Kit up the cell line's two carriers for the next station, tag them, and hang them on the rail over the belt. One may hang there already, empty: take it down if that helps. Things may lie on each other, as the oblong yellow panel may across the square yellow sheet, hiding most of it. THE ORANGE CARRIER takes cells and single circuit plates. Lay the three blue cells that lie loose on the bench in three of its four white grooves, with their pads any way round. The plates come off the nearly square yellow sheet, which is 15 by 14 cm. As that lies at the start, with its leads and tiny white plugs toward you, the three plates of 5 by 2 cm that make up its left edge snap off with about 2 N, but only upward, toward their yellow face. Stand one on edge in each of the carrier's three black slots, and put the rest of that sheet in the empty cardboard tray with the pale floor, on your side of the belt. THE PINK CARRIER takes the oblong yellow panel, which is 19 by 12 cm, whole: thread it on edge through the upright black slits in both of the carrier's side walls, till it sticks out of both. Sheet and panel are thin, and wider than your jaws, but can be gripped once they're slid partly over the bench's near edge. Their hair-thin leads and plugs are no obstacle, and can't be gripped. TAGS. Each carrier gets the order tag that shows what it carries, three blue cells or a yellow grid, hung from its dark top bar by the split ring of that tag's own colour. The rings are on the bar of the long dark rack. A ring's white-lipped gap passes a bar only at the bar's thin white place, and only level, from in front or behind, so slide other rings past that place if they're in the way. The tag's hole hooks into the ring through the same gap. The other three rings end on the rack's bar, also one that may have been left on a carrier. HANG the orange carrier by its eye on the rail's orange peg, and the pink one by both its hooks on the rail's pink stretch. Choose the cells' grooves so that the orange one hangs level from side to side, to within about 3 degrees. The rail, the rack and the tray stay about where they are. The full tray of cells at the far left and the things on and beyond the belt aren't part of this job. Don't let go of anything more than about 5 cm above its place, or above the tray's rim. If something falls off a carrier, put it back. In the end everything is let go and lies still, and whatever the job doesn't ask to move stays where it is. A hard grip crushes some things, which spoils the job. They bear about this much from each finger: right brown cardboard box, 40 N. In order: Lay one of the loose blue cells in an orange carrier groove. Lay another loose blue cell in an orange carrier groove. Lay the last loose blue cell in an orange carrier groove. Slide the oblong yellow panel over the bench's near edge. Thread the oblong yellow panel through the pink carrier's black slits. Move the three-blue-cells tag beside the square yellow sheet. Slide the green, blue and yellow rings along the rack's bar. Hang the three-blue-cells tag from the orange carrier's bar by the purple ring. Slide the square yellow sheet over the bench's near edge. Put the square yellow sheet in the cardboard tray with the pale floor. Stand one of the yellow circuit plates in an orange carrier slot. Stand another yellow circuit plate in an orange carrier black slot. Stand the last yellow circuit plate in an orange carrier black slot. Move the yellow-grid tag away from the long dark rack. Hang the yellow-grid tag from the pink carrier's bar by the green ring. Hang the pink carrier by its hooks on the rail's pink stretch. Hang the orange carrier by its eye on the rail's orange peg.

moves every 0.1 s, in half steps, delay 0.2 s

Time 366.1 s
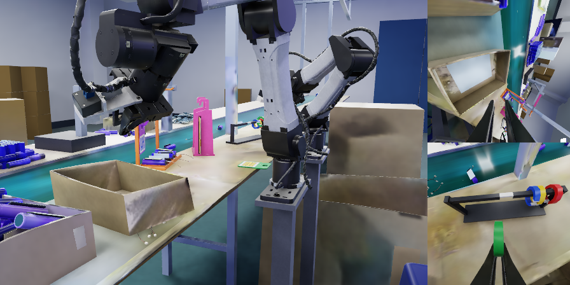C510 R547546600447567551569499573010 L461526410449573546441432544019

R520492408499516494491 L581530625465544485500
R525502420499518494491 L585534623463544485500
R531506437498522496491 L585540621464542483500
R530502451500524500491 L583544617464538481500
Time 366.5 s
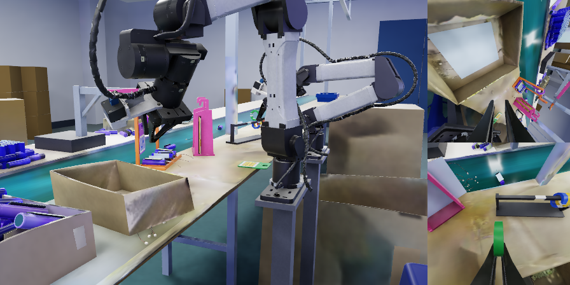C510 R542540581440565546561499580010 L473531432467582546448444564019

R524494458500524504491 L580546615464534483500
R517486460499524510491 L578546616464530483500
R510484453497520510491 L576544614467528485506
R503484448495518510491 L570542614467528487506
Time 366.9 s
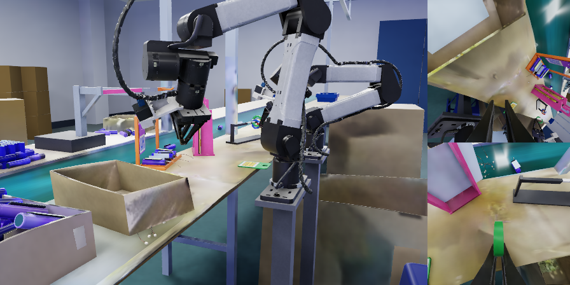C510 R543544566439569539556502583010 L487538456486591538465459584019

R500486430497512510491 L568542611469528489506
R495484416497508510491 L566542611471526490500
R495486394497504510491 L570544610471528490505
R495488378497502510491 L572546612471532488500
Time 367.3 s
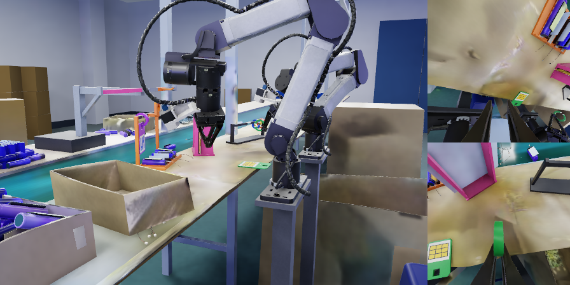C510 R544546550440573533549502587010 L500544479502596527489473596027

R503498369495500510491 L578550612467536487500
R510508365493498511491 L576546614467538489500
R523526372495496510491 L558532615474536496505
R535538374497494508491 L546526614480532500505
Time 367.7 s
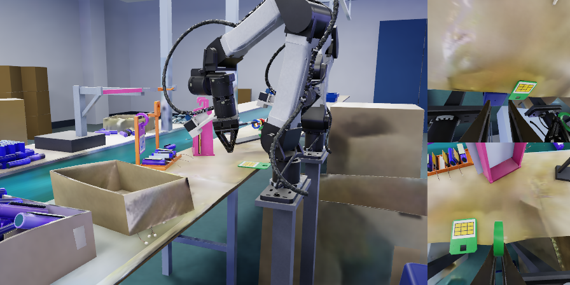C510 R545549528440574530544500590010 L517552499518598508517489598030

R539546390499492508491 L528528590488522503500
R536546405499492510491 L518532567492514505500
R520540434499494514491 L506534528492506505500
R506538455501496516491 L501536506492500505500
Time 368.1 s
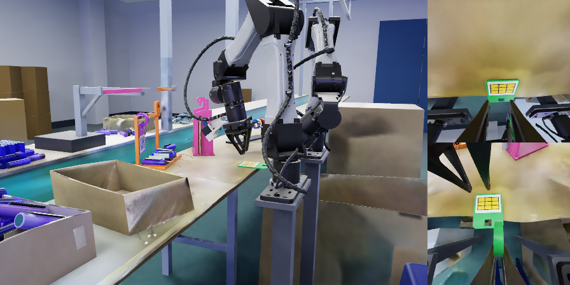C510 R552558508438574525538501592010 L525558517521598497535495593034

R494534482506498518491 L496532496492498505500
R485532493508498519491 L497528494494498505500
R484528505514496519491 L501528486492500503500
R483524518520494518491 L502528480490500503500
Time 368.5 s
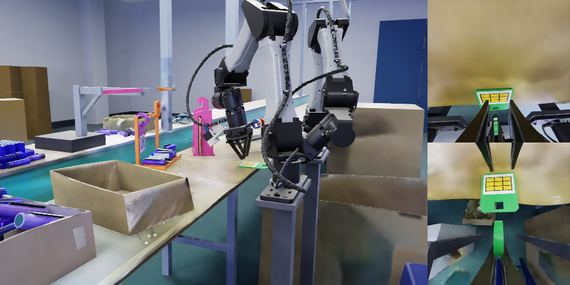C510 R554567503436573524539503592010 L525562519521598497535495594034

R486512521520494518491 L502522480490500503500
R486498519518494517491 L502516482490500503500
R487488515513492515491 L501512484490500503500
R487486515513492515491 L501510484490500503500
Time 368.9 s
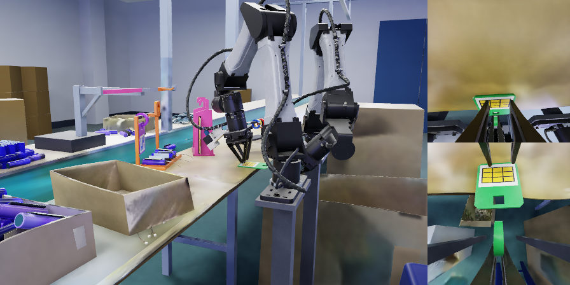C510 R554571504435571527539501592010 L525564519521598497535496594034

R487486515515492515491 L501510484490500503500
R487484513515492513491 L501508484492500503500
R489486515515494511491 L501506486492500503500
R493490513513496509491 L501506486492500503500
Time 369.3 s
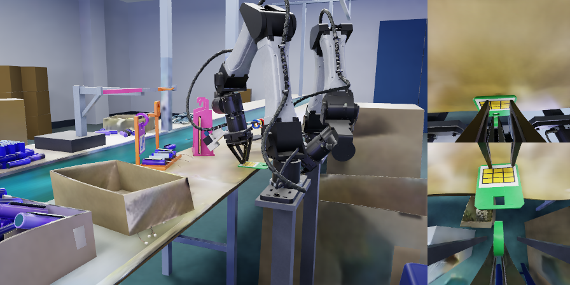C510 R553571504433570526538502593010 L525565519521598496535497594034

R495492510508496505491 L501506486494500503500
R498496504506498501491 L501506486
L501506486
L501504488
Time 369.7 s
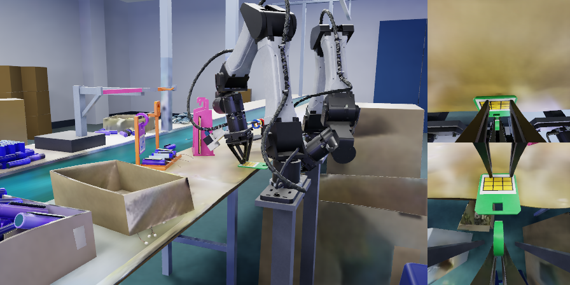C510 R552570505430565528536498593010 L525565519520598495535498594034

L501504488
L501504488
R500500496 L501504488
L501504488
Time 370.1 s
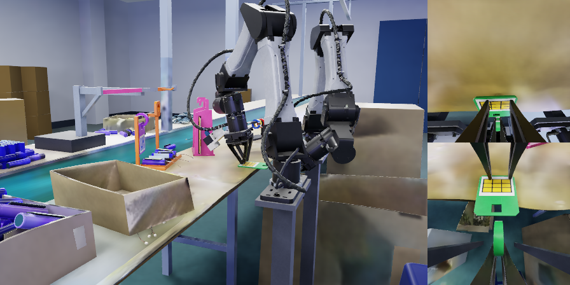C510 R552569506430565529536497593010 L525565519520598495535498594034

L501504488
L501504488
L501504488
R500504496497500492491 L501504488
R499508494495498486491 L501504488
R498506496493500485491 L501504488
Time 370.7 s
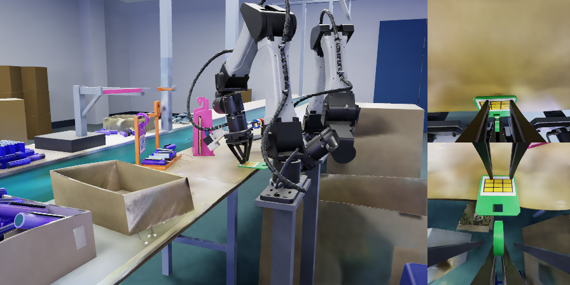C510 R552569505430566529535496594010 L525565519520598495535498594034

R494502499489502487491 L501504488
R498500500491502491491 L501504488
R500502500493502493491 L501504488
R504504500494500495491 L501504488
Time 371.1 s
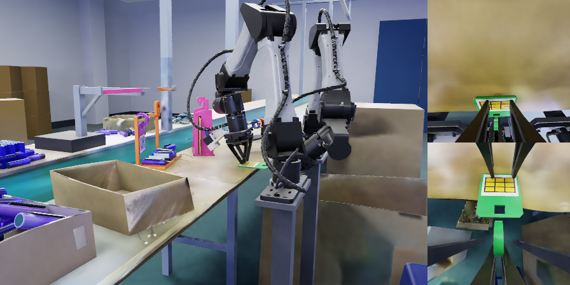C510 R551569505433569528535496593010 L525565519520598495535498594034

R504504500494502495491 L501504488
R502502500494502497491 L501506488
R502502500494502497491 L501504488
R502502500494502499491 L501504488
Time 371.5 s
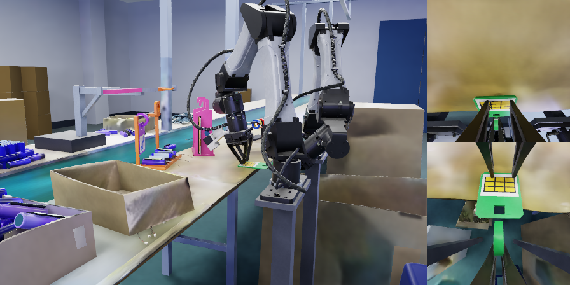C510 R551570505434570528535496594010 L525565519520598495535498594034

L501504488
L501504488
L501504488
L501504488
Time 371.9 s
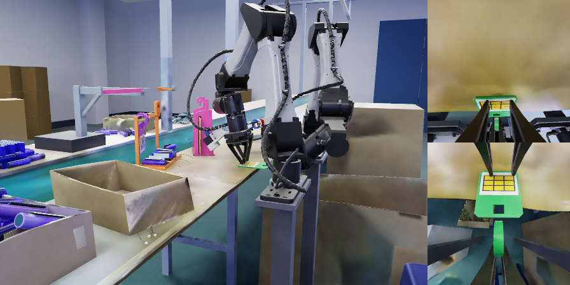C510 R551570505435571527535498593010 L525565519520598495535498594034

L501504488
L501504488
R496498500 L501504488
R494496501498504500491 L501504488
R490496503 L501506488
R490498501498506500491 L501504488
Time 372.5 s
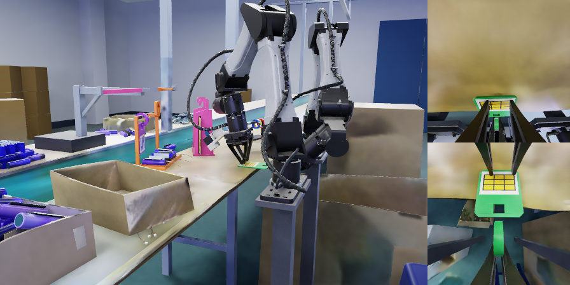C510 R551570505435571526536498593010 L525565519520598495535498594034

R490498501 L501504488
R490500501500504500491 L501504488
R490500499500504500491 L501504488
R490500499500506500491 L501504488
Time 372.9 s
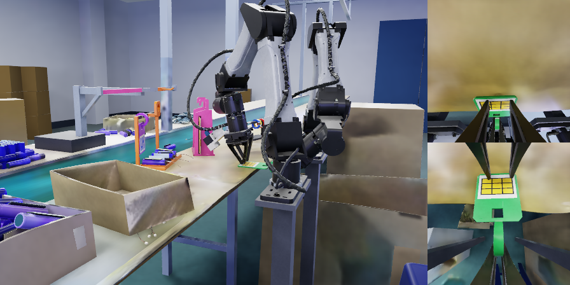C510 R550569506436572528539499592010 L525565519520598495535498594034

R494500495 L501504488
R495500494 L501504488
R497500492 L501504488
R497500494 L501504488
